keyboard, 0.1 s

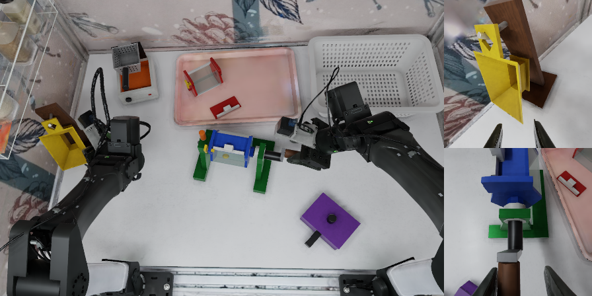R 111 745 315, -61 78 15, 22 -2 98, 49. L -404 763 346, -78 47 41, 59 34 74, 32. Camera 905, -8 91 40, 100 8 0

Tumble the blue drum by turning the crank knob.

R> d3 r4 s1
